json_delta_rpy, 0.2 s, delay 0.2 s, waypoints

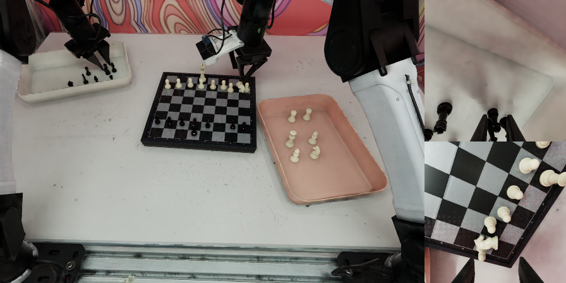R 442 -59 75, 7 13 -99, 92 37 11, 41. L 533 312 26, 18 -16 -97, 70 -67 24, 17. Camera -141 -8 483, 66 2 -75, 3 -100 0

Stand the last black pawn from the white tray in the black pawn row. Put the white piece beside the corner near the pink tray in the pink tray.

{"right": {"position": {"x": -5.7, "y": -3.9, "z": 2.3}, "rotation": {"roll": -0.9, "pitch": 0.6, "yaw": 0.3}}, "left": {"position": {"x": -0.1, "y": 0.0, "z": -0.4}, "rotation": {"roll": 0.1, "pitch": -0.1, "yaw": 0.0}, "grip": 0.18}}
